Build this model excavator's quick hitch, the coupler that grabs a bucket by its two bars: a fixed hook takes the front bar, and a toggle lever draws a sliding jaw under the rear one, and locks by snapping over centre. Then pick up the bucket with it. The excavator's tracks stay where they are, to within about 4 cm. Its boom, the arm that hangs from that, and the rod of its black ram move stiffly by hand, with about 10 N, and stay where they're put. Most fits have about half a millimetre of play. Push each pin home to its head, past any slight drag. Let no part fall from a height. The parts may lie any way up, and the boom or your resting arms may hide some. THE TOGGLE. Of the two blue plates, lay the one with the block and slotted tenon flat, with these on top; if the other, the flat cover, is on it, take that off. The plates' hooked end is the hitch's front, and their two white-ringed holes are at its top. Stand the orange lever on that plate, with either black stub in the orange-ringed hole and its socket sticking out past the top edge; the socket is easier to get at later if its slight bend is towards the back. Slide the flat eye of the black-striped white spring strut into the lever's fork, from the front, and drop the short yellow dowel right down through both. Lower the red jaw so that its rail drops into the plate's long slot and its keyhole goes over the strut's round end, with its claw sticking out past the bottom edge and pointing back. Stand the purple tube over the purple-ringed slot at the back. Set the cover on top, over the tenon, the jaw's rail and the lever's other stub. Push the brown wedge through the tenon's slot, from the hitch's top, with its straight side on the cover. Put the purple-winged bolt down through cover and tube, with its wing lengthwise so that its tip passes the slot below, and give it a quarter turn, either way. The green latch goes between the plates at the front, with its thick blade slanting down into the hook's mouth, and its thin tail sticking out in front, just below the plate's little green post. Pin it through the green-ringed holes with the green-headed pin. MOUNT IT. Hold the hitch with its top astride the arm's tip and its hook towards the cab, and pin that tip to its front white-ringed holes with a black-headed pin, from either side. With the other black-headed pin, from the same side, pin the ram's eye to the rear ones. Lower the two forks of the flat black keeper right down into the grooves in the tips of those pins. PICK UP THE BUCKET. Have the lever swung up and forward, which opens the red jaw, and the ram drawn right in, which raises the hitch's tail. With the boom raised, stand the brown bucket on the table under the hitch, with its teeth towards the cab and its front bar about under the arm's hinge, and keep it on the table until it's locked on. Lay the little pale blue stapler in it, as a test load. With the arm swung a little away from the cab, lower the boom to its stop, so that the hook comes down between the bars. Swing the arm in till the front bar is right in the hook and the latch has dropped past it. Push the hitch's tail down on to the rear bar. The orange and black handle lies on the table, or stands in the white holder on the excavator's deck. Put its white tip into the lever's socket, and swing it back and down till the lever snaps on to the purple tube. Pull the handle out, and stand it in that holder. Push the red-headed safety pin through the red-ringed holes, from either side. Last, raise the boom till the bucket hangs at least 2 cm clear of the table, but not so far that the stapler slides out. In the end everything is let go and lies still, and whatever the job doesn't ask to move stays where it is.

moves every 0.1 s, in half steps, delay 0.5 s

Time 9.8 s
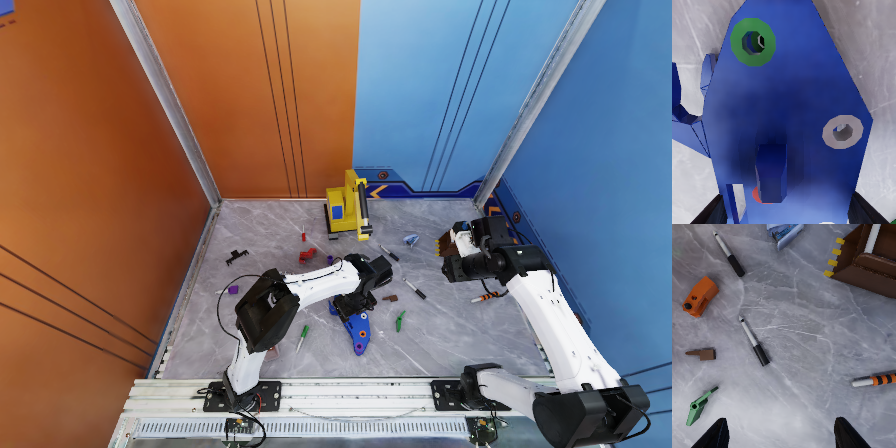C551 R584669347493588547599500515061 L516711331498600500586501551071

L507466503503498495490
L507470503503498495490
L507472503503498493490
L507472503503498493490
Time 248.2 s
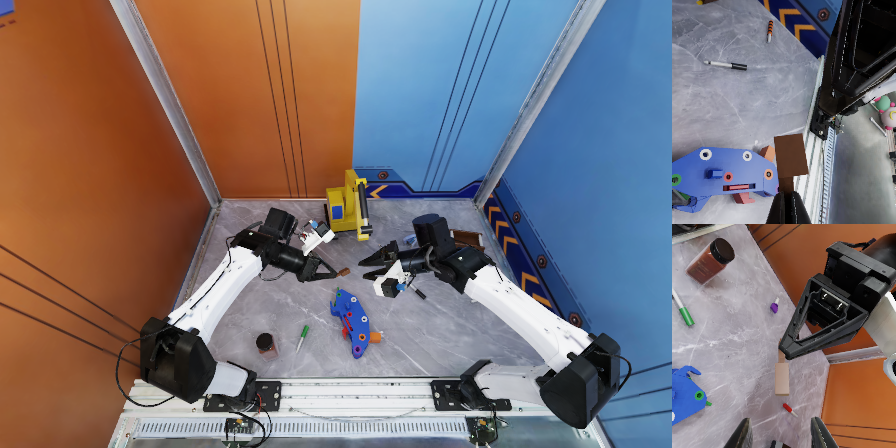C551 R518654335409541506468420551035 L503660336587549494528439426007

R488504506499502497500
R476510508496502494500
R464514511496502494500
R457510515
R462500519505506498500
R464494520509506500500
R469494518506506501500
R473498516504506500500
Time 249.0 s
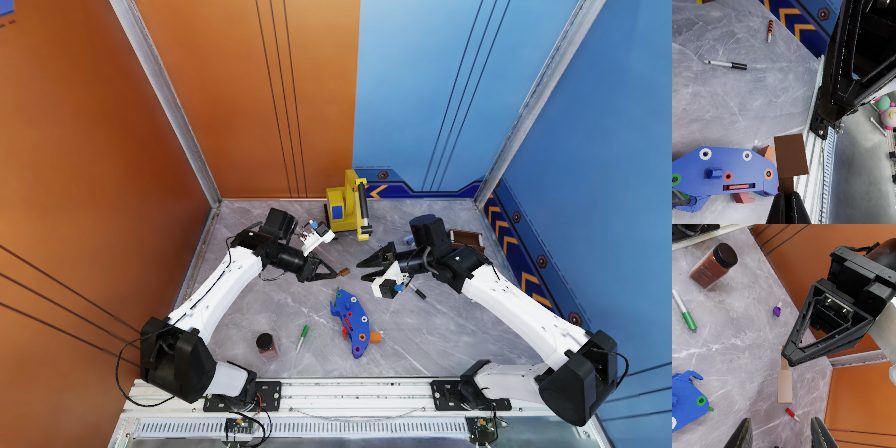C551 R516655334409542503466422553035 L503661335587549494529439426007

R481492516504506500500
R490490517506506501500
R496488518507508499500
R496488518507508499500
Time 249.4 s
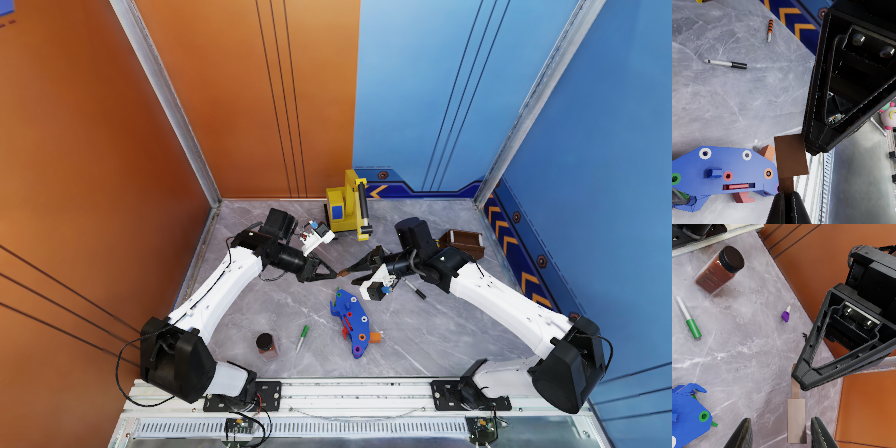C551 R510659334410544500463424554035 L503661335587549494529439426007

R497490516505508498500
R497488516504506500500
R496488513504504500500
R497492510
